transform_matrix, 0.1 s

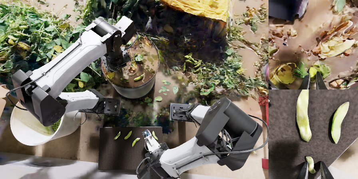R -192 -75 176, 2 -1 -100, 57 -82 2, 23. L 161 125 331, -1 1 -100, 52 -85 -1, 12. Camera -71 5 927, 22 7 -97, 9 -99 -6
right matrix: 0.821 0.571 0.018 -0.192 0.571 -0.821 -0.013 -0.075 0.007 0.021 -1.000 0.176; gripper: 0.023
left matrix: 0.852 0.523 -0.007 0.161 0.523 -0.852 0.009 0.125 -0.002 -0.012 -1.000 0.331; gripper: 0.012

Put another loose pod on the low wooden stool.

right matrix: 0.790 0.613 0.008 -0.185 0.613 -0.790 -0.002 -0.075 0.005 0.007 -1.000 0.218; gripper: 0.030
left gripper: 0.011
